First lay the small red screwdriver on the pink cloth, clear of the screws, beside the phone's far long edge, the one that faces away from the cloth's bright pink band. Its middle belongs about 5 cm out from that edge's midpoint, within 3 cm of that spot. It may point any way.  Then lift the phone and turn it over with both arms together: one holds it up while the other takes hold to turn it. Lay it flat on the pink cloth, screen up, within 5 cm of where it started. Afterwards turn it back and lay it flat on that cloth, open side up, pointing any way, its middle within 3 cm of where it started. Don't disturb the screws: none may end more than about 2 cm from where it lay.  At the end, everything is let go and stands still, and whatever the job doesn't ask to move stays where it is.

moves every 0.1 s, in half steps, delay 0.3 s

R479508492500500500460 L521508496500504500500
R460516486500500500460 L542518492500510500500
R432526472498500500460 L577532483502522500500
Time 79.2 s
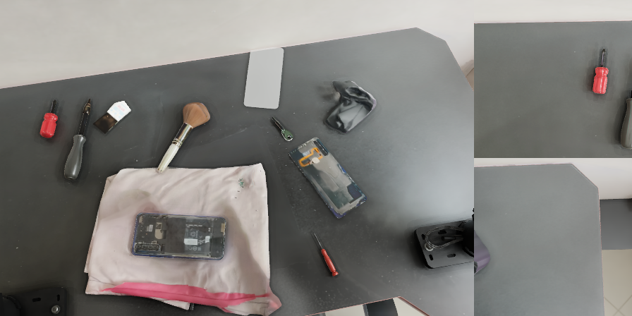C565 R606594359494587548599498517083 L386595323494585552599499512092

R420524461502502498477 L599534474506530499500
R413526449504506499486 L620538464510546500500
R411532445504510499500 L627542457515558499500
R415538439502512498500 L624548454513568497500
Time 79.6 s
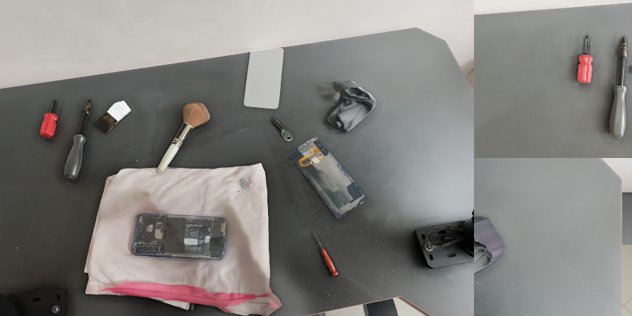C565 R595600355490589544597499523033 L397601321502587550600498500092

R419540438503514496500 L616548453513572497500
R424542433501516496500 L613544450513580495500
R427542428500518498500 L614542444514586493500
R433546421500518498500 L610542431514588491500
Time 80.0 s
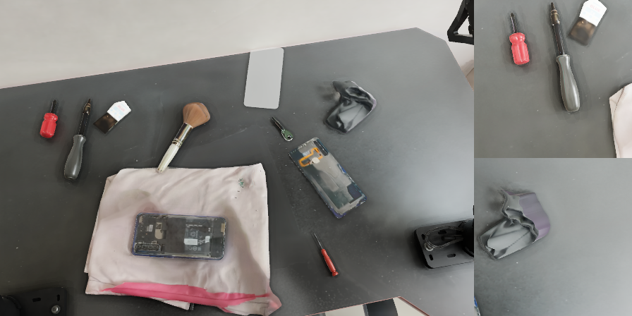C565 R577607343489591540595498530031 L417610313518586549595499468092

R436550415500516498500 L610542423515590489500
R440558406498516498500 L607546410513588488500
R441562400496514497500 L602546401511586488500
R445570392493512494500 L587542406509570488500
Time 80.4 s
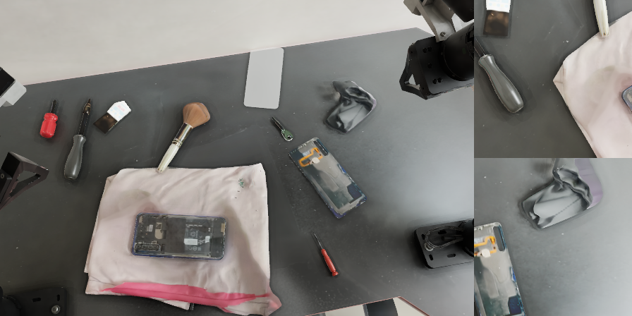C565 R560617324490593536594497535031 L437621301540584537568500427092

R448572387493512496500 L573534413507554487500
R455574382493510496500 L555524434504534489500
R462576380491508496500 L541516449504520491500
R471576386491508496500 L526510473504506493500
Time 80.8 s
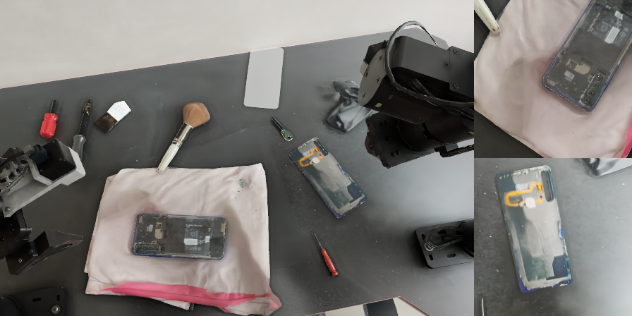C565 R551627306491595530592496539031 L450629286553582521536501407092

R478576389489508496500 L520510482503500495500
R487572405488506498500 L511504496503496495500
R494568421488506498500 L506500501503494495500
R500558449490506498500 L503496507503494495500
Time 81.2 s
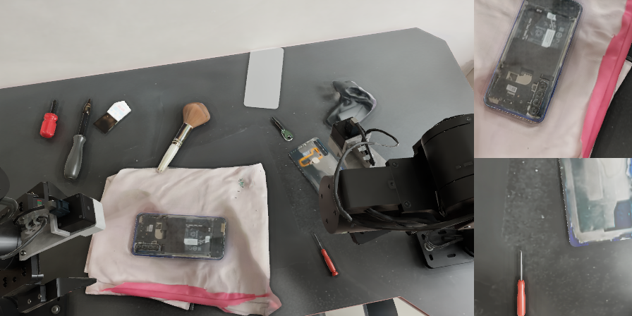C565 R544639286492596525590496543031 L456631278557580515524501403092

R503550468495506497500 L503496505503496496500
R505532485496506497500 L503498505
R508518493499504496500 L503498505
R511510498501504494500
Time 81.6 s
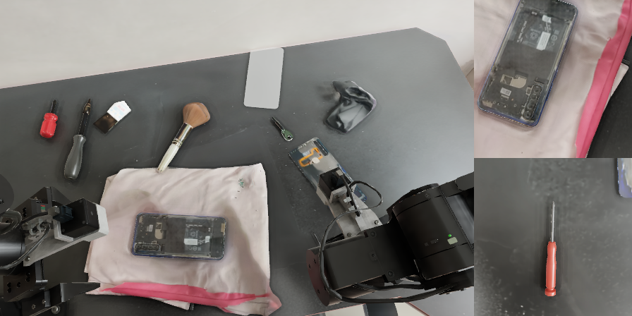C565 R542648276492598520590499543031 L456631277558580516525501403092

R514508501502504492500
R516508501502502492500
R516508501502502492500
R516506501502502492500
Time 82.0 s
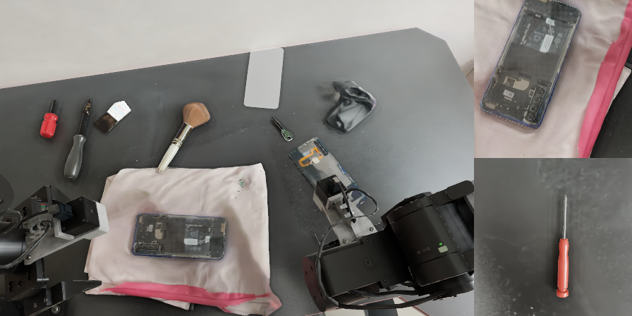C565 R541649275491598519591501542031 L457631278559579517526501404092

R514506501502500492500
R514504503501500494500
R514502503
R511502504
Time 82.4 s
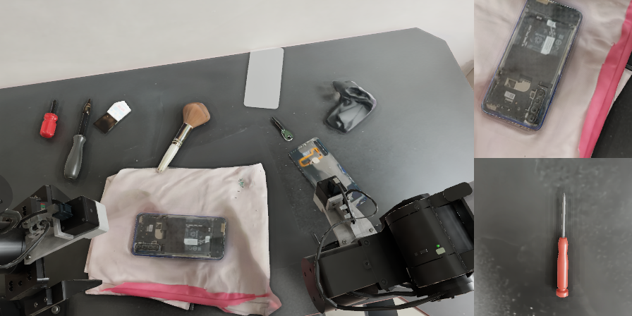C565 R541650274492598519591500541031 L457631278559579517526501404092

R508498502
R506498501
hold
hold
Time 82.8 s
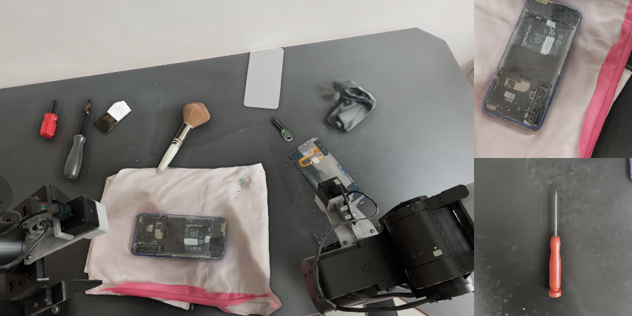C565 R542651275494598519591498541031 L457631278559579517526501404092

hold
hold
R496510499
R493522496
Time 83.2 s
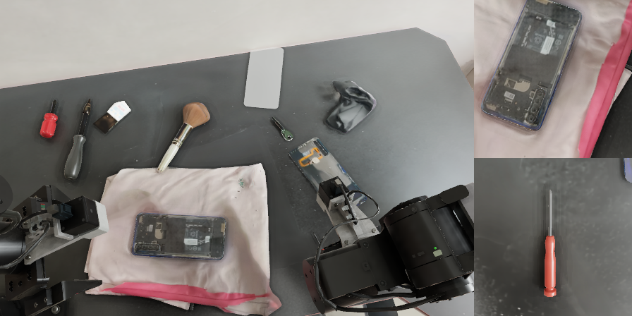C565 R543651275494598520591497541031 L457631278559579517526501404092

R490542500
R480558500
R473566503499498506500
R467562503498498508500
R463548500498498512500
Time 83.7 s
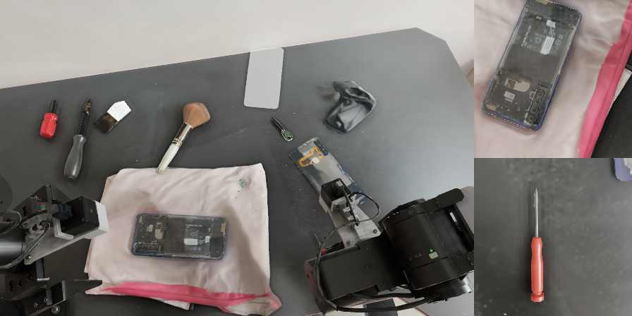C565 R546655276497598521591494541031 L457631278559579517526501404092

R463538502498498512500
R467524503498498512500
R469516504498498510500
R473510503498496508500
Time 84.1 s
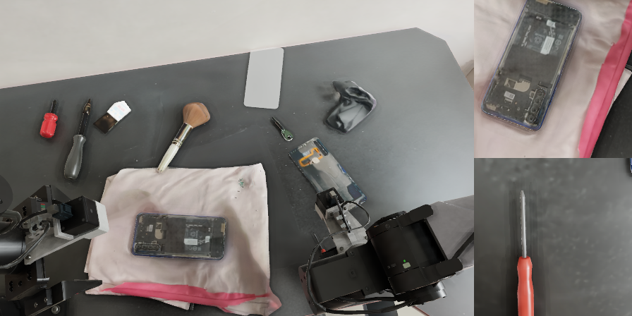C565 R545664276498598521591494541031 L457631278559579517526501404092

R477508503499496506500
R479514504499496506500
R481520504
R483522503
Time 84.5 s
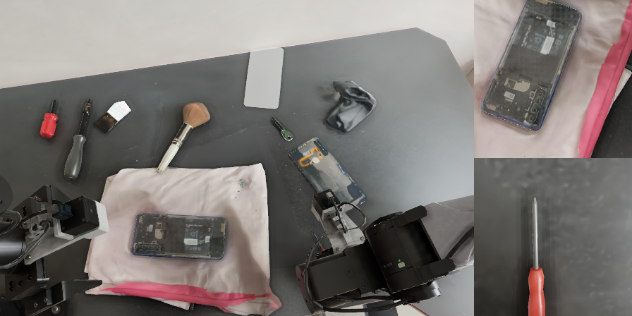C565 R544665276496598520591495541031 L457631278559579517526501404092

R485522501
R484516501
R485510501
R485506501499500504470
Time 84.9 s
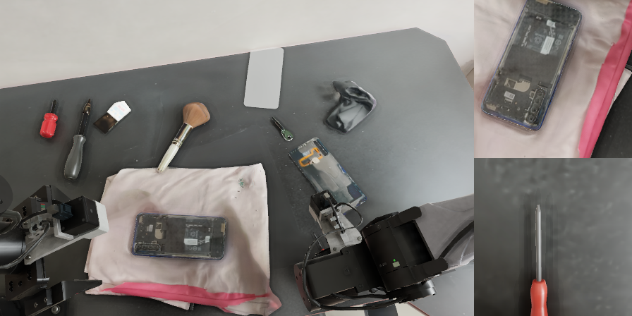C565 R543667276495598520591496542031 L457631278559579517526501404092

R487504501499500504470
R487504501500500502488
R489506502500498502493
R489506502500498502493
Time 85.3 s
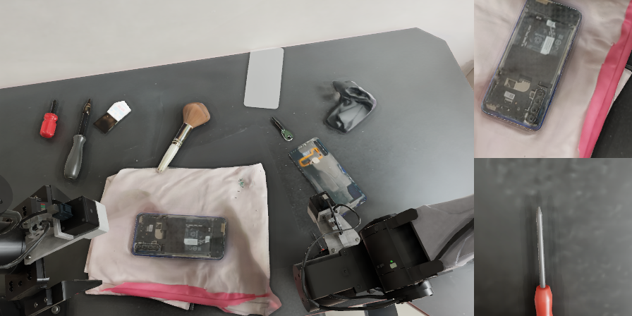C565 R543668276495598520591497542008 L457631278559579517526501404092

R489506502500500502493
R491506502
R493506503
R493506503
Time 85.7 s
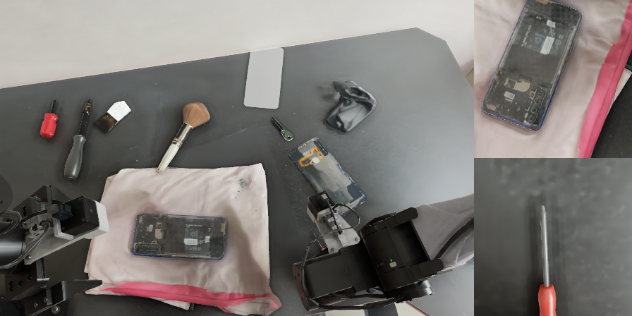C565 R543668276495598519591497542008 L457631278559579517526501404092

R493506503
R493506503
R493506503
R493506503
R493506503
R493506503
R493506503
R493506503
R493506503
R493506503
R493480503
R493454503
R480412508502498502493
R471372512502494502493
R442368535502472502493
R427384556502450500493
R413426574503430495493
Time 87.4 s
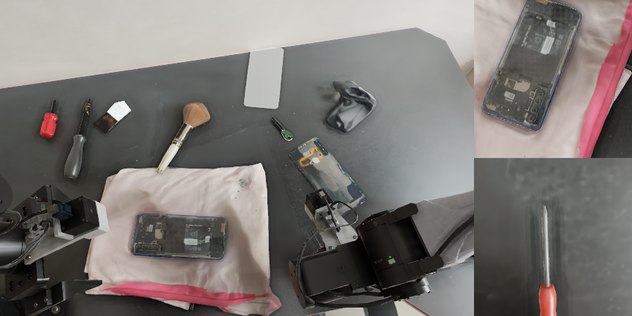C565 R539661276494598519591498542008 L457631278559579517526501404092

R403460574504416491493
R389486571504408489493
R380492567501404494493
R372492567500404498493
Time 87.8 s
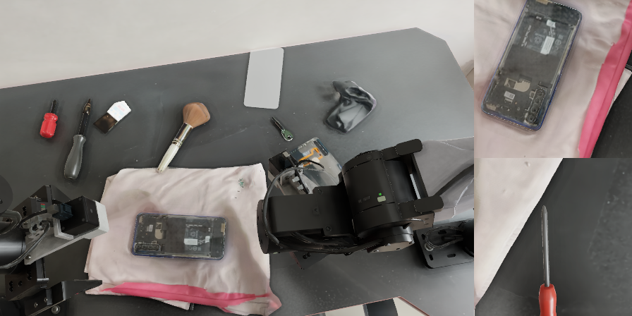C565 R523648288487598517579500561008 L457631278559579517526501404092

R370496565500404502493
R378504558500408502493
R389512551498410500493
R413524537498424500493
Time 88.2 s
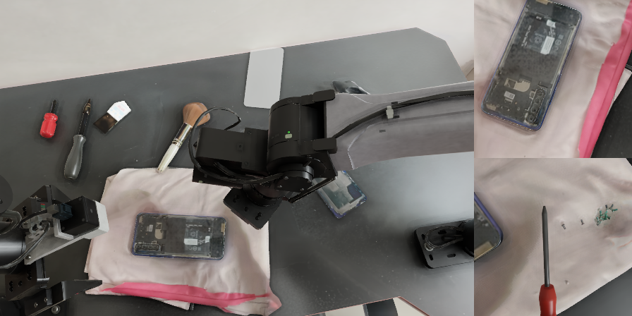C565 R502650301484598512549497587008 L457631278559579517526501404092

R429534526498436500493
R461540510496456499493
R473542501496472501493
R483530494497484504493
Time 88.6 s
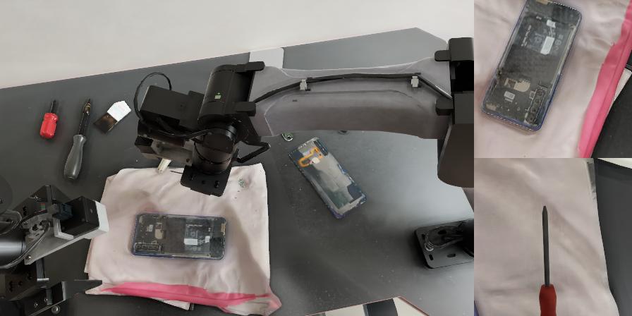C565 R486658311482598506512496599008 L457631278559579517526501404092

R483524494497490505493
R485516493499494506493
R485512493497496505493
R487506493497498505493
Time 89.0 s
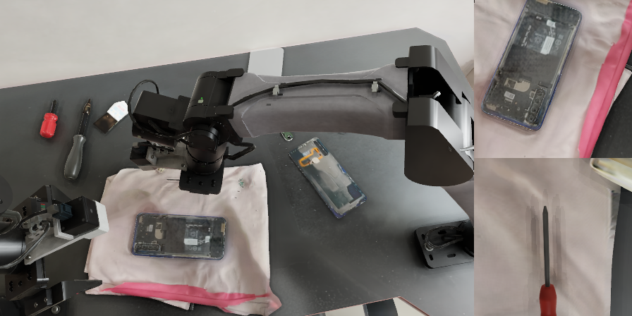C565 R486663311483599504504497600008 L457631278559579517526501404092

R487504493497498505493
R487508493497498505493
R489514494
R491512494497498504527
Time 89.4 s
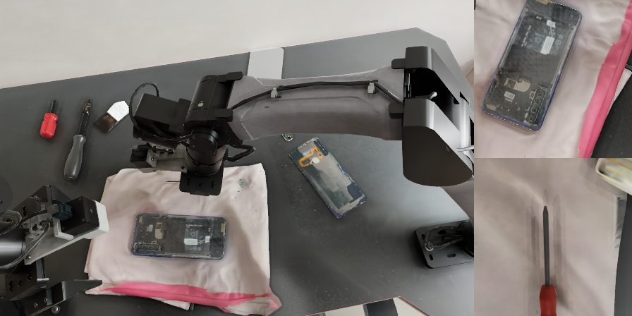C565 R485665311483598504504497600008 L457631278559579517526501404092

R493510494497498504527
R491504496497498504520
R493502496
R491500496
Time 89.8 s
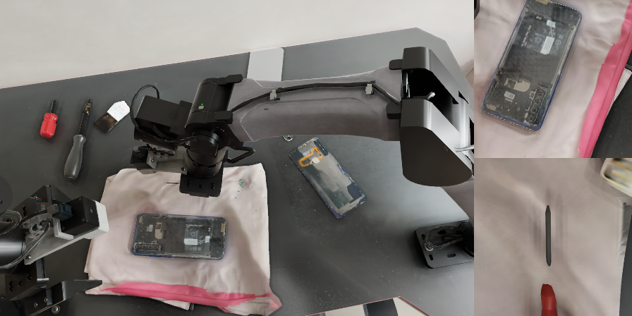C565 R485666311482598504503497600033 L457631278559579517526501404092

R493502496
R493500496
R495500497
hold
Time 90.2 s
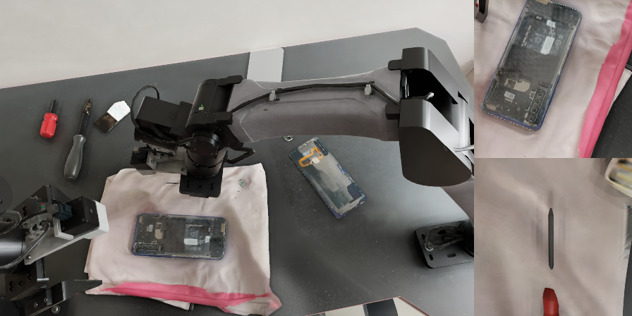C565 R485666311481598503503498600034 L457631278559579517526501404092

hold
hold
hold
R500472500
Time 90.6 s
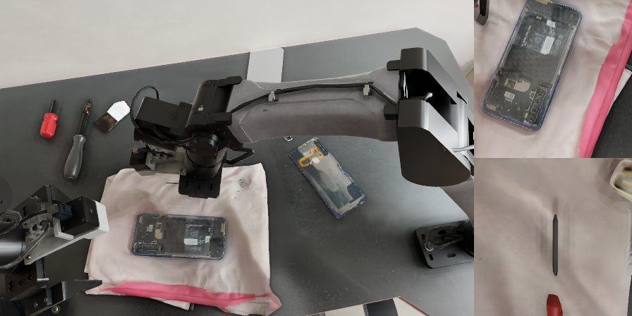C565 R484666310481598502503498600034 L457631278559579517526501404092

R502444500
R511404496502500511500
R520370492500498520500
R537360487500496537540
R540354484500494551540
R536370485501494566540
R519386486501494576520
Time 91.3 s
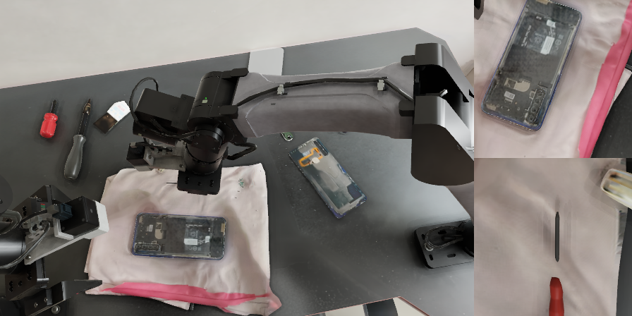C565 R486657309476597501502499600052 L457631278559579517526501404092

R516400481501494584510 L513504507499502504500
R513396478502492588500 L528506514499504506500
R514386472502492597500 L552512525499508514500
R515372468503492603500 L572510535500512518500
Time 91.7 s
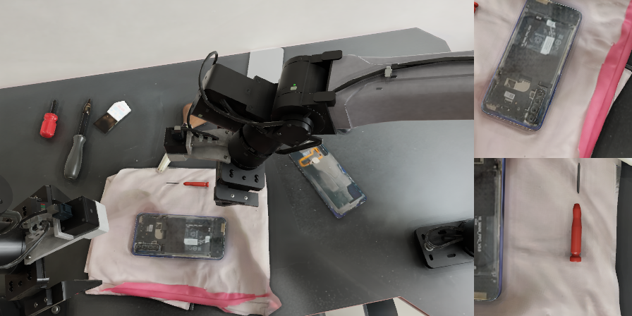C565 R498646305453588499500501600091 L457631278559579517526501404092

R532364456502492607500 L591504545501520525500
R546356444502492609500 L600502551504524527500
R558354437500494600500 L598512551503530535500
R561352431499494592500 L590528547502536541500
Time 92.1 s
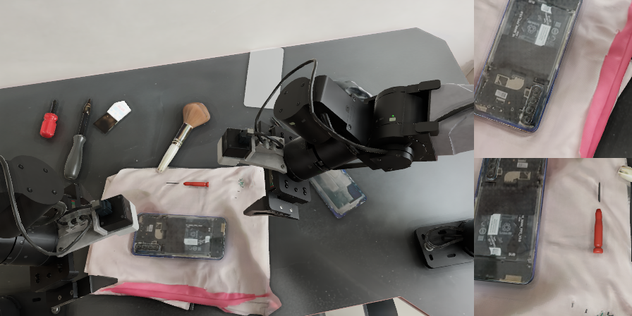C565 R508639299425566496495501600091 L464638280546588509522499402092

R555364434499494575500 L571546539501536545500
R551386443496496558500 L549564531498536551500
R540414463496502540500 L521576515496530546500
R535438477494506527500 L506576509496524540500
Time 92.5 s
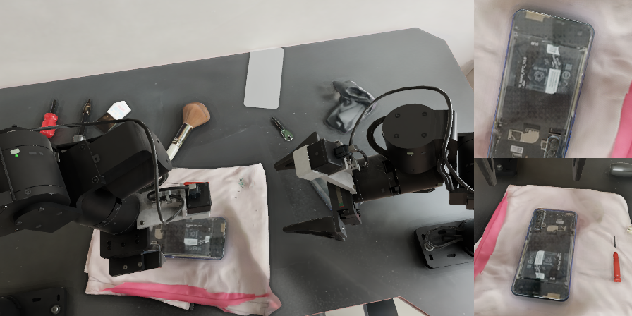C565 R521623287405529491489497599091 L482645289525597503505501400092

R522458494494510517500 L493562503496518530500
R513476505494510511500 L493548503498514520500
R508490510495510505500 L496526501500510512500
R506492509495510505500 L498514502500506508500
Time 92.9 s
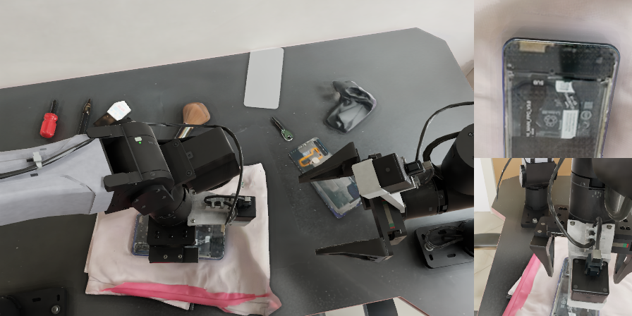C565 R526615281402516488487495599091 L485657291508600499495499400092

R506492509495510505500 L498510502499504506500
R507490508495508505500 L498510502499504506500
R507488506497506505500 L498510502499504506500
R504486503497504505500 L498510502499504506500
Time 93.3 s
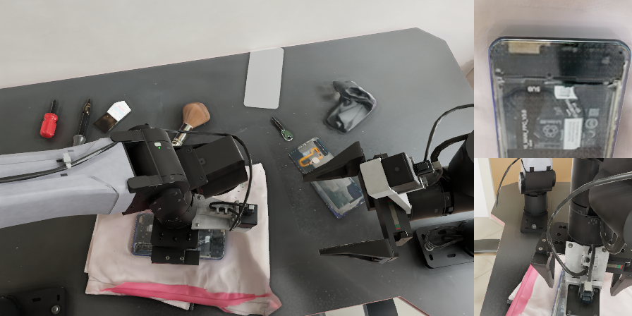C565 R526615282402516489489496599091 L485658291506600499493500400092

R502494500 L498508500499502506500
hold
hold
hold
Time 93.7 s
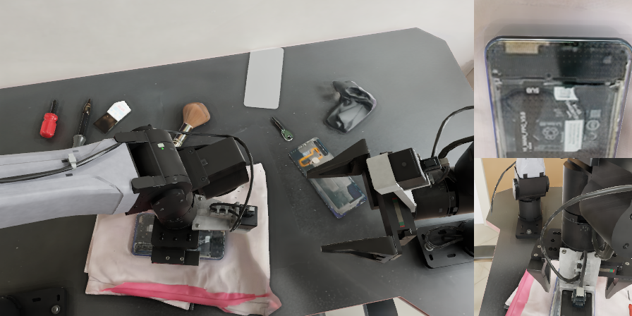C565 R527614283401514492491498600091 L484660291504600499492499400092

R500496500
R500496500 L495500497
R500496500 L495500497
L496500497
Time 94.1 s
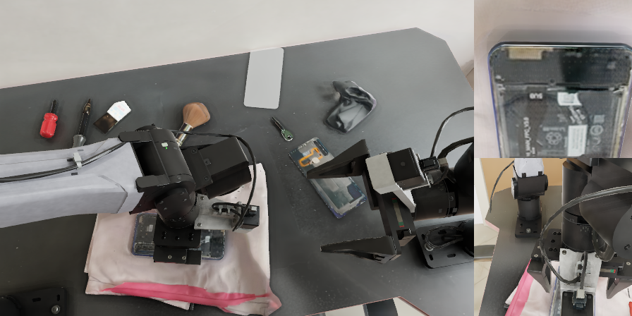C565 R527614283401514492492498600091 L485660291504600499492500400092

hold
R500496500
hold
R498496498
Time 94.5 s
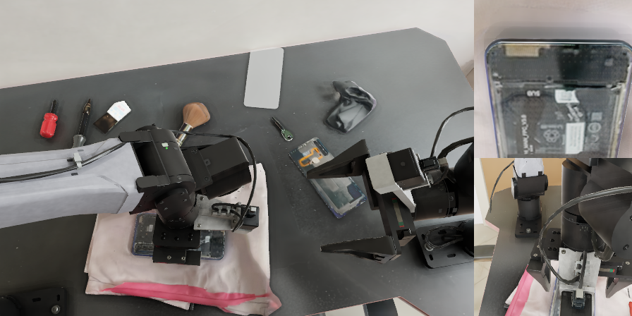C565 R527614283401514492492498600091 L485660291503600499491499400092

R498496498
L500512500498502500500
L500522498
L500536498
L500546498
L500548498
L502544500
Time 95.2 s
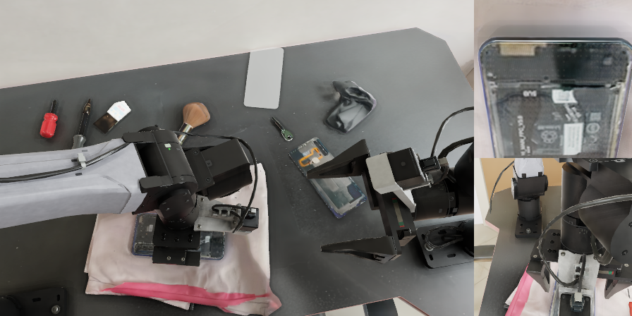C565 R527614283401514492492498600091 L484661291502600498491498400092

L506528501501502494500
L506518501501502494500
L504514501501502494500
L502512500
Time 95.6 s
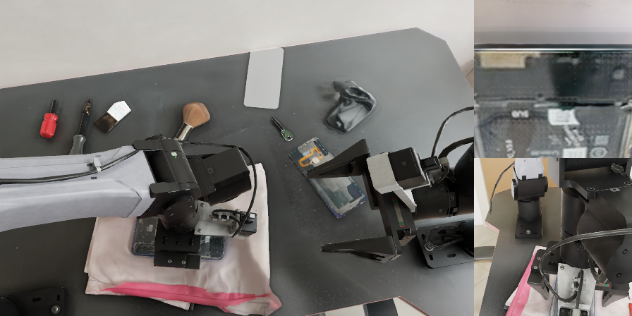C565 R527614283401514492492498600091 L484667290501600498491498400092

L500512500
L500510500
L500516500
L502520500
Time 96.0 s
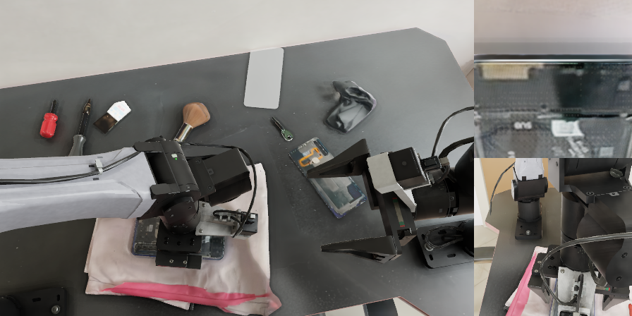C565 R527614283401514492492498600091 L484667290502600498490498400092

L504516501
L504510501
L502508500
L502508500
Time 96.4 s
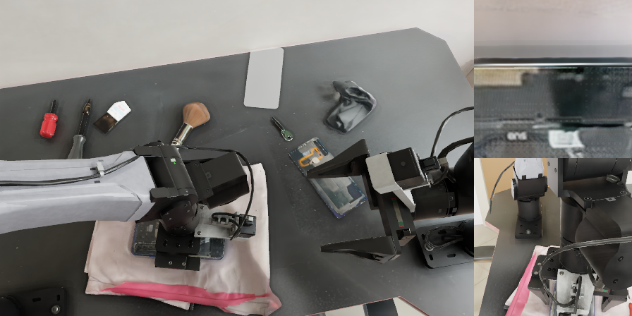C565 R527614283401514492492498600091 L484669290503600499490499401092

L502508500
L500508500
L500508500
L498506500
L498506498
L498506500
L498506500
L498506500
L498506498
L498506498
L498506498
L498504500
L498504500
L498504500500500502470
L498504498500500502470
L498506500500500502483
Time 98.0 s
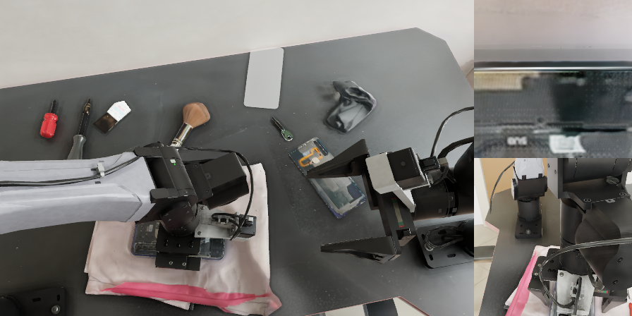C565 R527614283401514492492498600091 L484669290503600499490499401092

L498506500500500502487
L498506500500500502487
L498506500500500502487
L498484500
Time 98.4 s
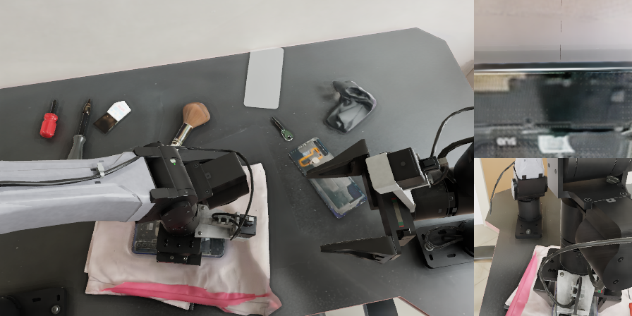C565 R527614283401514492492498600091 L484669290503600499490499401076

L498464500
L502426498500500498490
L509388498500500492490
L519350496501498467490
L526320493499498445490
L528318485497496424490
L530336484495496417490
L531368480493498415490
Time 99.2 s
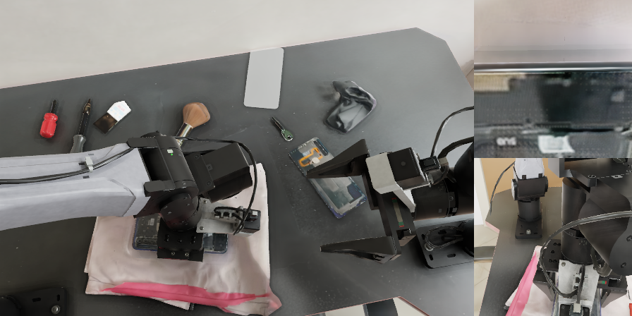C565 R526614283401514492492498600091 L487657291512599500490501401076

L545384481494500411490
L556382485496500403490
L568372490499498398490
L573362495500498392490
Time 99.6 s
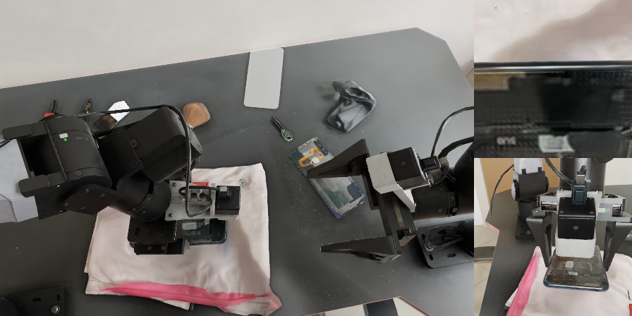C565 R526614283401514492492498600091 L488641288544590499493502400076

L575356495503498388490
R494508499502500502500 L572354497504498391490
R486516499501502506500 L570348498506500391490
R473524501500504512500 L566340499508500393490
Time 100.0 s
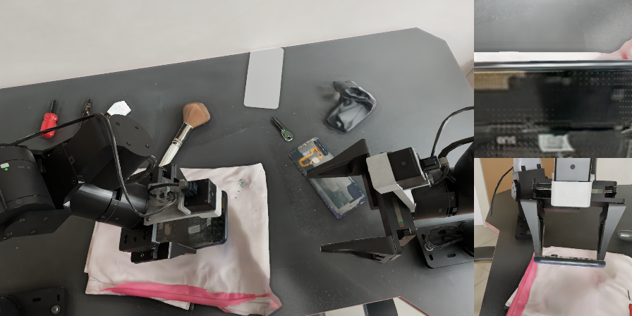C565 R526614283401513492492498600091 L493635286576565499498501400076

R467536499499508514500 L560336498509502396490
R465544501499510516500 L554334495512502402490
R466528507499514522500 L548338494513502409490
R467506513499516526500 L541352490513504419490
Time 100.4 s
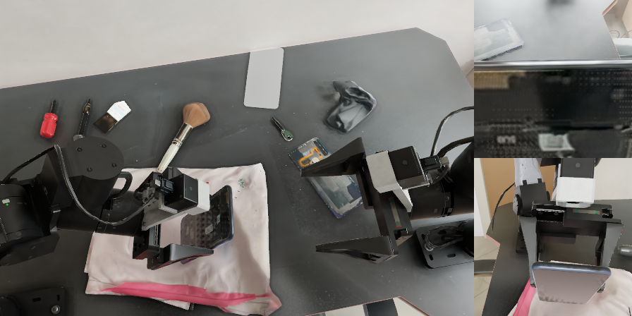C565 R523614282401508491491497600091 L498632287591541502503499400076

R469488514498514528500 L533362490513504427490
R475484513497512524500 L524368495513502435490
R477486512496510518500 L519374496512500443490
R488488508498510512500 L511384496512500451490
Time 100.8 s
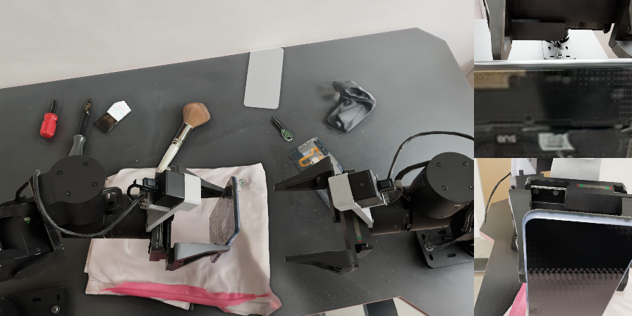C565 R515621281400504493493496600091 L503625286599517503503499400076

R494488507496508509500 L506394499511500459490
R500488508496508507500 L502406500509500465490
R500496510497508504500 L502414500508500469490
R500504510496508499500 L500420500510498473490
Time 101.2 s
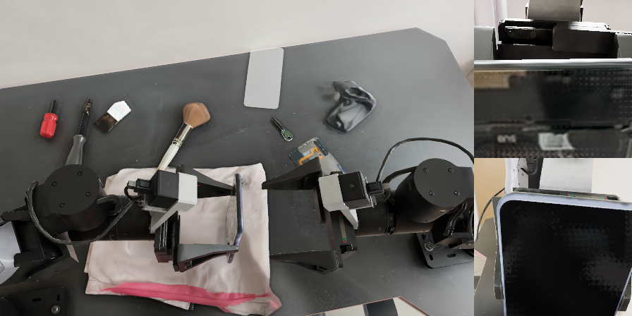C565 R512619281400497495495496600091 L506619285600504502502500400076

R500508508496506497500 L500422500509498475490
R501508506496506497500 L500426500509498477490
R501508504 L500432500509500477490
R500506502 L500442500508500481490
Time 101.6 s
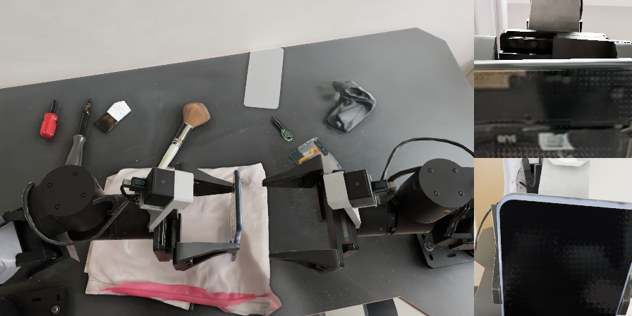C565 R512618282400495496497496600091 L506618285600501502502500400076

R502506502 L502460502504500489490
R502504500 L502478502503500495490
R500504498 L502492502
R500504498 L502504502
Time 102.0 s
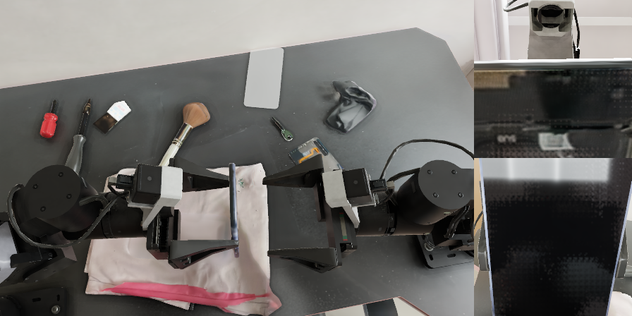C565 R512618282400496499499497600091 L505610285600493502502503400076

R500504498 L502508502
L502508502
L502508500
L502508500
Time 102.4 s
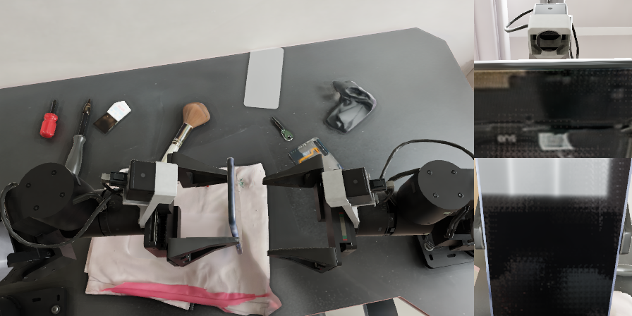C565 R512619282400496499499497600091 L505608285600490502502504400076

L502508502
L502508502
L502508500
L502508500
L502510500
R492500500 L500510500
R482498500 L500508500
R467494499 L500508500
R455482499 L500508500
R453476498500498508500 L500504500
R457474499500498508500
R466476497500498508500
